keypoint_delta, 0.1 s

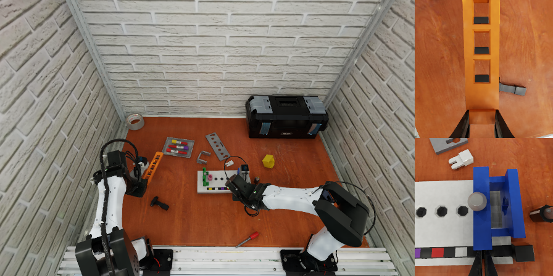R 158 854 395, 0 79 61, 100 0 0, 3. L -264 775 353, 11 95 29, 97 -4 -25, 25. Camera 895, 1 78 62, 100 -1 0

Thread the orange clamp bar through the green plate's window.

R500500500504499500495499500 L494489507464498524513494508
